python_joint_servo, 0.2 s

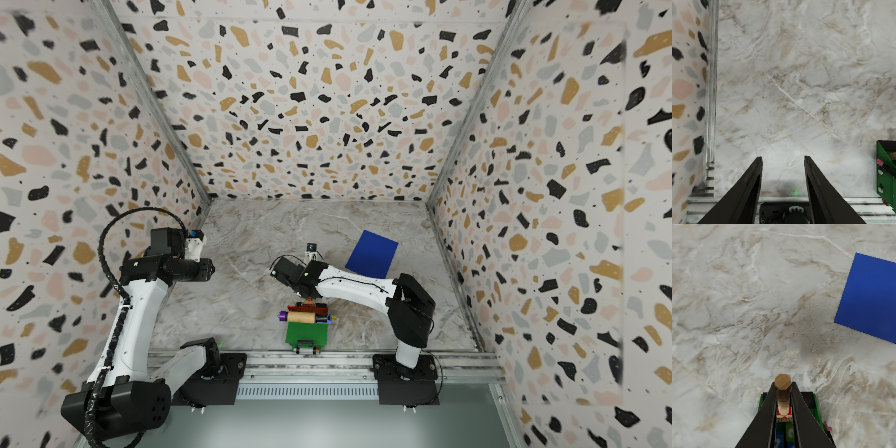R joints 64 101 79 -49 32 62, 253 8 133, 60 0 -80, -5 -100 -4, 14. L joints 11 58 60 -64 6 9, 233 334 198, 48 -1 -87, 1 -100 1, 43. Camera -133 -52 872, 64 -3 -76, 0 -100 4
right.servo_j([1.118, 1.763, 1.378, -0.856, 0.563, 1.085])
right.gripper.move(0.014)
left.servo_j([0.185, 1.007, 1.051, -1.121, 0.098, 0.164])
left.gripper.move(0.043)

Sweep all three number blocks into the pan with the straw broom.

right.servo_j([1.133, 1.750, 1.358, -0.933, 0.512, 1.109])
right.gripper.move(0.000)
left.gripper.move(0.044)
